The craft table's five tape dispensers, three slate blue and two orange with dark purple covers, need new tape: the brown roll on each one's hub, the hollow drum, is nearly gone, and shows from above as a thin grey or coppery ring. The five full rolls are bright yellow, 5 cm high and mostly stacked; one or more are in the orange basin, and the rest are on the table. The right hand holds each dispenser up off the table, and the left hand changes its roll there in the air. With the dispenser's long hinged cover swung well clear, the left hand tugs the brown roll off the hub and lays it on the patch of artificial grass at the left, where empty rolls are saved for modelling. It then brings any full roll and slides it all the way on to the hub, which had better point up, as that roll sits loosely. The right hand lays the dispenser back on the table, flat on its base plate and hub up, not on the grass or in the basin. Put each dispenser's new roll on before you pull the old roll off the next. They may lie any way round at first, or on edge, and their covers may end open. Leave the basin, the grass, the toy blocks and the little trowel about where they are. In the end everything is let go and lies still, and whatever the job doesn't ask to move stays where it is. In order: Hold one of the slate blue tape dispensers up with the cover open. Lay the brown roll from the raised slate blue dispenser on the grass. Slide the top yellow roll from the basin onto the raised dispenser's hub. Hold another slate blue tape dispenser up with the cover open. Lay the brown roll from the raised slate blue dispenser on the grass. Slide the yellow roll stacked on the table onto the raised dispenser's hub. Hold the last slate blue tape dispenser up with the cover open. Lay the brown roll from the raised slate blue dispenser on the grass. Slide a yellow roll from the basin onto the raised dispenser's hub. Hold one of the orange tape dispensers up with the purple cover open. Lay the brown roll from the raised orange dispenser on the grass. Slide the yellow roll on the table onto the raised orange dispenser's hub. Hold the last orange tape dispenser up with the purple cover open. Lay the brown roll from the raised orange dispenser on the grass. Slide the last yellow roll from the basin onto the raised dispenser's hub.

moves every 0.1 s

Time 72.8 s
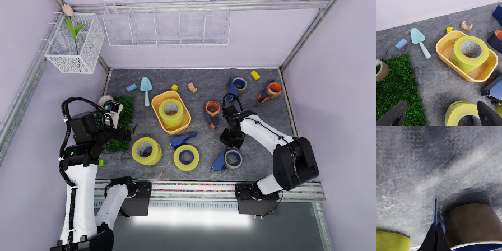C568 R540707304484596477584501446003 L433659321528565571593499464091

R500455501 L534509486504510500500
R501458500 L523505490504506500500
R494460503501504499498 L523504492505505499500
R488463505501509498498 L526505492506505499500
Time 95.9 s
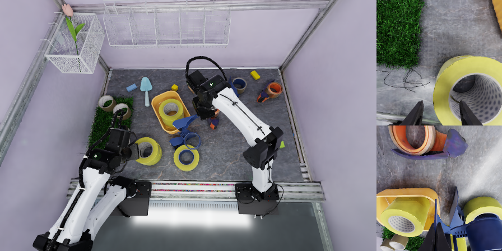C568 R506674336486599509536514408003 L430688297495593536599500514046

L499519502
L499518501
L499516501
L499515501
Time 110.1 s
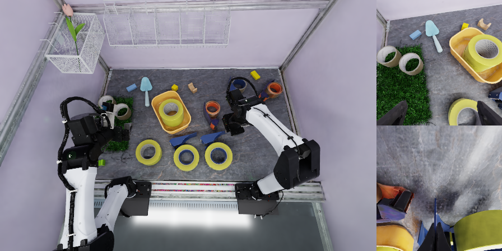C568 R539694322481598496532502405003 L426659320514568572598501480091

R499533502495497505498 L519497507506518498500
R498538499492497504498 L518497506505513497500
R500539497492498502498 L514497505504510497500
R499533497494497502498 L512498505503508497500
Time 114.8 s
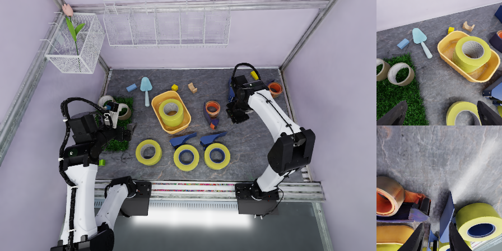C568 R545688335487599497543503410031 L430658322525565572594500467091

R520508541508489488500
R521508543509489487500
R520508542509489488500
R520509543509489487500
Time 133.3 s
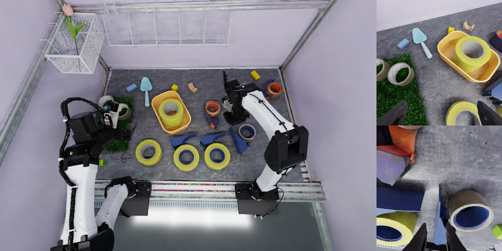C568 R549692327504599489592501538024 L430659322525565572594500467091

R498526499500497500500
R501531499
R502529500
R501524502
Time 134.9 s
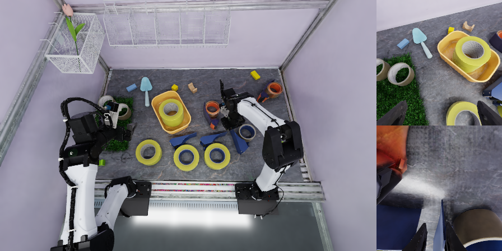C568 R548706327504599489592501540024 L430659322525565572594500467091

R502506498
R502506498
R502504499
R502502500
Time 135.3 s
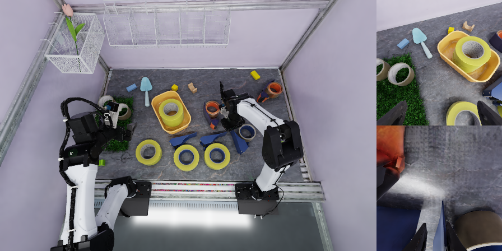C568 R549708326504599488591501540024 L430659322525565572594500467091

hold
hold
hold
hold
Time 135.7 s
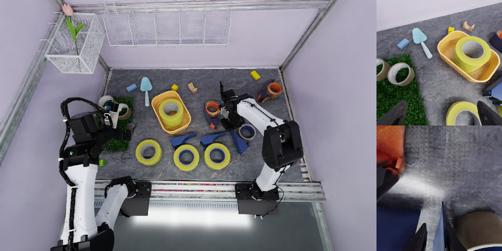C568 R549708326504599489591501541024 L430659322525565572594500467091

R500499500500500500476
R500499500500500500476
R500499500500500500491
hold
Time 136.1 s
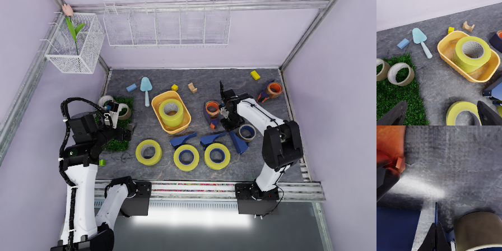C568 R549708326504599489591501541003 L430659322525565572594500467091

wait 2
R500484500
R500469500
R500455500
R501459500
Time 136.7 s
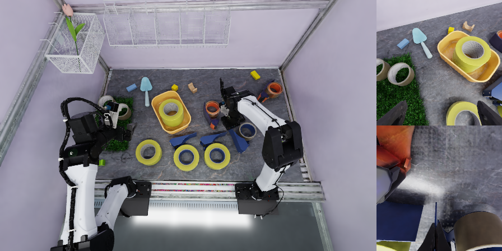C568 R548702328503599489591502541003 L430659322525565572594500467091

R499456499502507499498
R497452497502513499498
R494452501503520500498
R492456503504525501498
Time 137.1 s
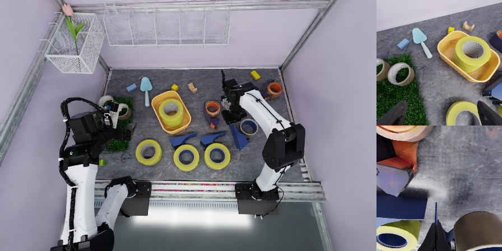C568 R546692330502600491595501530003 L430659322525565572594500467091

R491465500503527501498
R490469499503529501498
R488471501504529501498
R488473503504530501498
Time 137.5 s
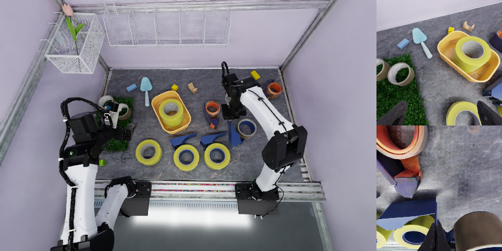C568 R543685332499600494600502505003 L430659322525565572594500467091

R488475504504530501498
R488477505504530501498
R490481504503527500498 L515502498501503500500
R491485504502525500498 L529505495502506500500
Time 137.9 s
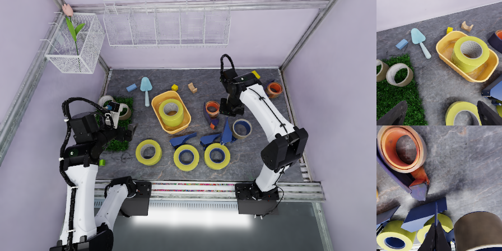C568 R539680335496600500598504479003 L433659321528565571593500464091

R492488504502523500498 L540508493503507499500
R494491502501517500498 L525506496503502499500
R494491502502516500498 L522506499503500499500
R493490503502516500498 L524505501504500500500
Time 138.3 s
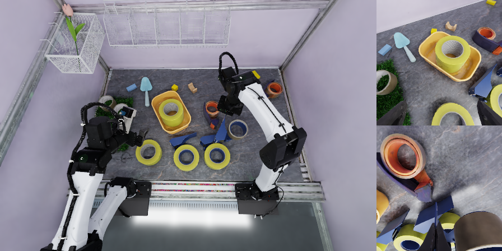C568 R537678336495600501593505463003 L445661317535563569589500455091

R492489505503518500498 L535507498504503500500
R494490505503514500498 L523504501504500500500
R494491504503515500498 L520503503505498499500
R494491505503516499498 L523503503506498499500
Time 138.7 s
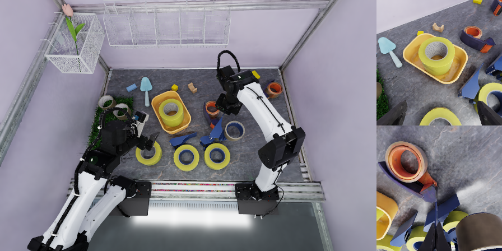C568 R535677338495600503587506451003 L456664315541562567585501448091

R493489507504518499498 L534505500506502499500
R495491506503514499498 L524502502505500499500
R496491505503515499498 L522501505505498498500
R497492505503516499498 L526502505506499498500
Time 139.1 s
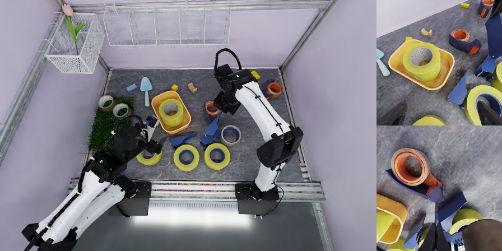C568 R533676340494600505579508440003 L467665312547558566581502441091

R495491506504518499498 L536507501505502499500
R496492505504514499498 L525505503504500499500
R495492506504515499498 L525502505505499498500
R495492507504516499498 L528502504506499498500
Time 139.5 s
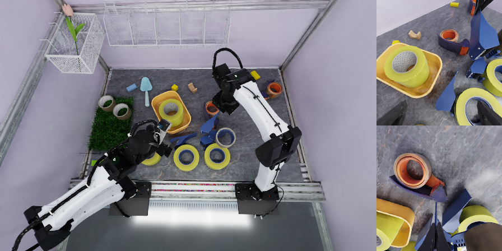C568 R531675341495600507570509430003 L478668309551558564577503436091

R493492508505518499498 L538503501507502498500
R495493506504514499498 L527503503506501498500
R495493506504515499498 L526502504506500497500
R495493508504516499498 L531501503506501497500
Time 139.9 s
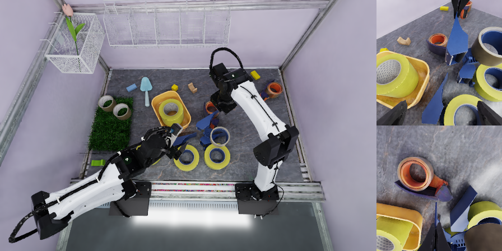C568 R529675342496599510560510421003 L488670307555555562572505431091

R495494508505518499498 L538503501506503497500
R496494506504514499498 L529502502505501497500
R497495505504513499498 L524497504506500496500
R497495506504512499498 L521494505506499496500
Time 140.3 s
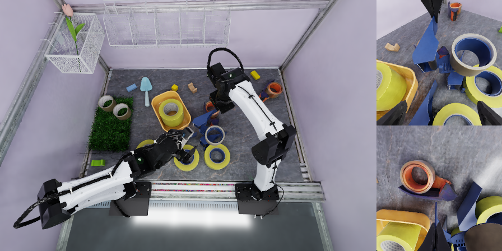C568 R528675344498599511550511414003 L498673305559554560568507427091

R496495507504511499498 L521497504505500497500
R496494507505510499498 L518498504504500498500
R496493506505508499498 L516494504504499497500
R497493505505507499498 L514492504504499497500
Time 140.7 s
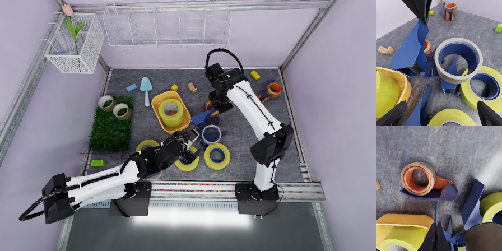C568 R528675344499599512543511410003 L503675304561553559566508425091

R497493506505506499498 L513491505504499497500
R497493507504506500498 L513490506504499496500
R497494507504506500498 L513489506504499496500
R497494507504506500498 L514489505504499497500
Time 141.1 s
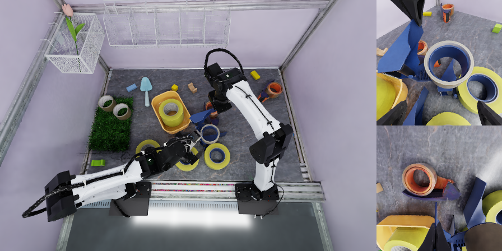C568 R527675345499599512539512409003 L505676303562553559565508424091

R498494505504504499498 L511489505504499497500
R498493505504503499498 L508488506504498497500
R498493505504502499498 L505489507504498497500
R498493505504502499498 L504490506503498498500
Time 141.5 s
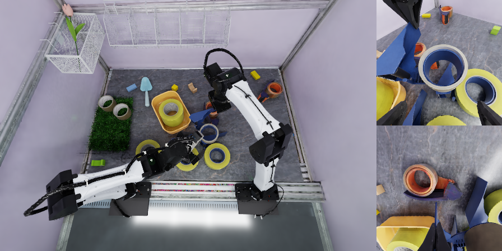C568 R527675346500599514537513408003 L507676303563551559565508424091

R499494503503501499498 L504491506503498498500
R500497502 L504491506503498498500
L503492505503498498500
L503494503
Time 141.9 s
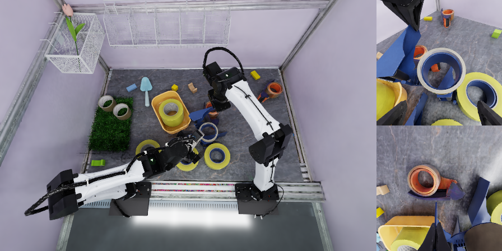C568 R526674347501599516536515408003 L508674304562549561566508425091

L501496502
hold
hold
hold
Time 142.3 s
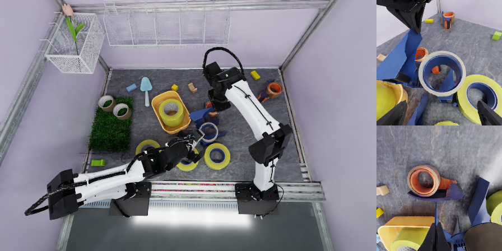C568 R527674346501599516536514408003 L508673305563548561566509426091

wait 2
L505506507
L510511514499500500500
L516515518
L518514519498500498500
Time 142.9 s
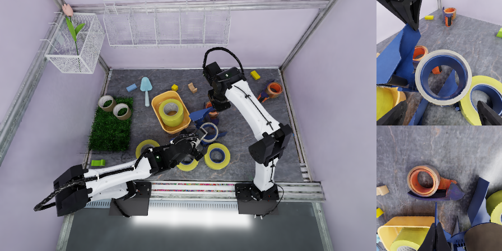C568 R527674346501599516536514408003 L511678308561550561567510426091

L514505512499501497500
L514502511500501496500
L513502511500502496500
L514505512499501497500
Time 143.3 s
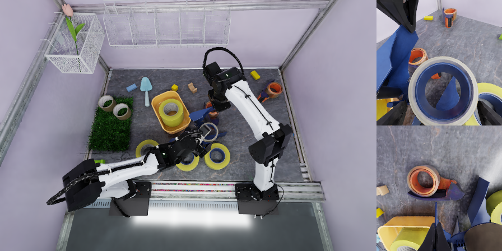C568 R527674346501599516536514408003 L515680312561550561567509426091

L509505508499501498500
L508503506499502497500
L507502506499502497500
L507504507
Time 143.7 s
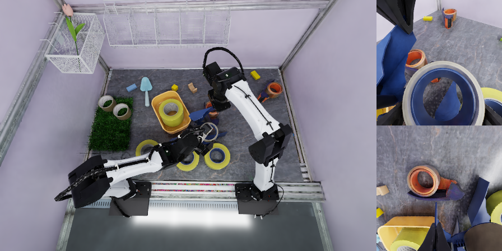C568 R527674346501599516536514408003 L518682314562549561567507426091

L507504506
L507504506
L507504506
L505504505
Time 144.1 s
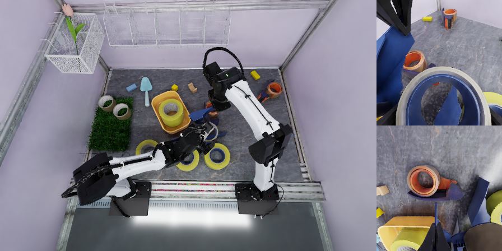C568 R527674346501599516536514408003 L520683316562549561567507426091

L502503503
L501502502
hold
hold
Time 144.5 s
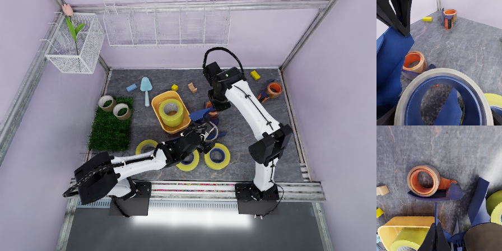C568 R527674346501599516536514408003 L520683316563548561567507426091

hold
hold
hold
hold
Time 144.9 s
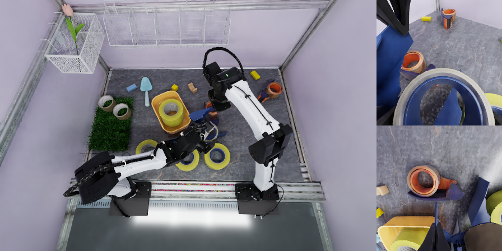C568 R527674346501599516536514408003 L520683317563549560566506425091

hold
hold
L499500500500499500460
L499500500500499500460
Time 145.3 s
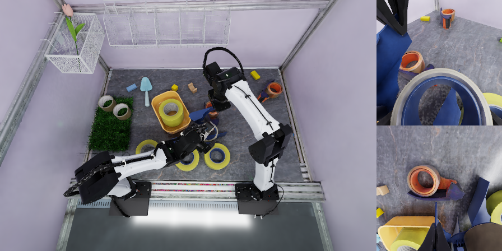C568 R527674346501599516536514408003 L521683316564549559566506425087

L499500501500499500460
L499500500500499500460
L499500500500499500460
L500496502
L501492502
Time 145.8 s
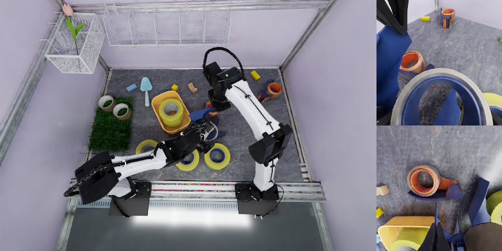C568 R527674346501599516536515408003 L521683316564549559566506425087

L501480501
L501469500
L500458498
L500448496
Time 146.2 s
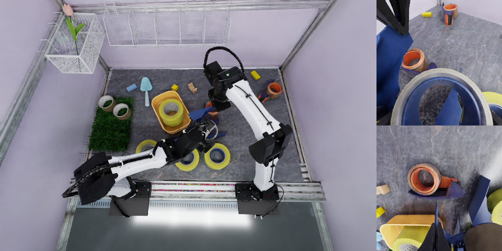C568 R526673346498599515535515407003 L520682316560554559567507426087

R502501499 L501438495503501495490
R504502500501499497498 L503429497505501493490
R505502501502499496498 L505432499506500490490
R507502503502500496498 L507435502508500487490
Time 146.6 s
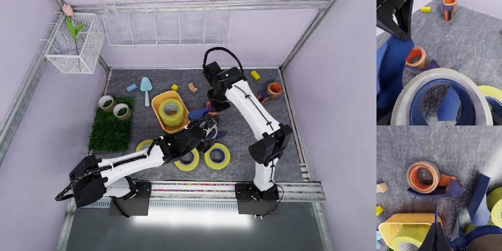C568 R526674346500599515536514408003 L519673315559557557566508425087

R505501502502500497498 L506446503508500487490
L500475500504499494490
R498498498 L499493497
R496497498499501504498 L499495497
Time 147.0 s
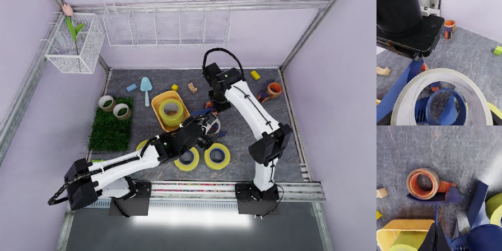C568 R528675347504599516537514408003 L520664317562550560567506426087

R496497499500501504498 L499496497
R496496499500501504498 L499495497
R496496499500501503498 L499496497
R498496499 L499497498
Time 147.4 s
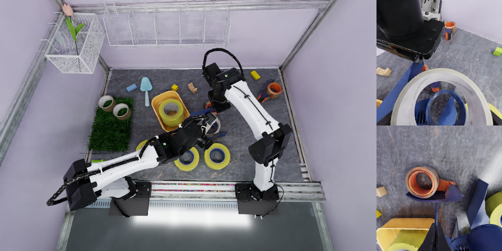C568 R527675346502599515537513408003 L520663316563549561567506426087

R499496500
R499496501 L500502499
R499496501 L500503499
R500496501 L500502499
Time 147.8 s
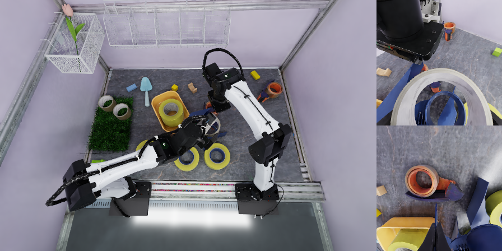C568 R527675346501599515537513408003 L520663316563549561567506426087

R500496501 L500502500
R500497501
R500497501
R500497501
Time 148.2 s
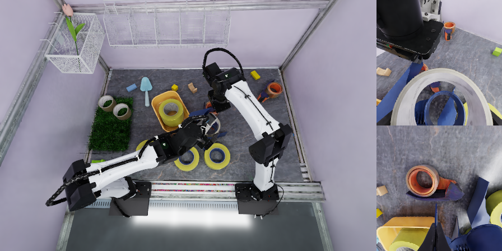C568 R527674346501599515536514408003 L520663316563549561567506426087

hold
hold
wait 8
L485498503499498500490
L471495505499495500490
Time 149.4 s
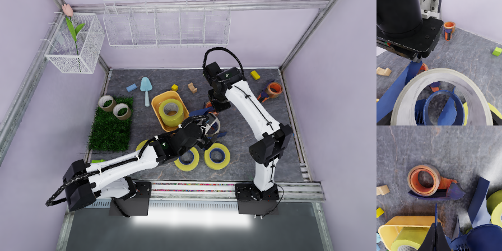C568 R526674346501599516536515408003 L519663316562549561567506426087

L458492505498493500490
L465492505499494500490
L464495505498493500490
L462503505497493501490
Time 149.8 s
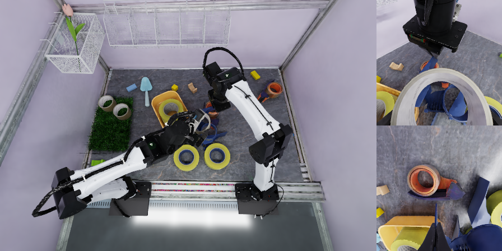C568 R526674346501599516536515408003 L508659319558548565573505432087

L453506506496491502490
L464504504497494502490
L466502503497495501490
L464505503497494501490
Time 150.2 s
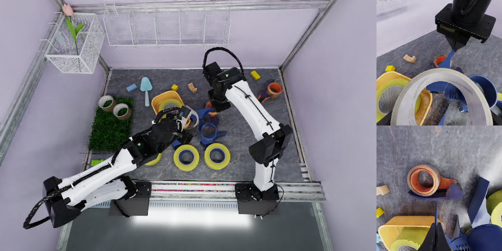C568 R526674346501599516536515408003 L496658322552550569579504438087

L456508504496493501490
L466506502497495501490
L467505502497495501490
L466507502496495501490
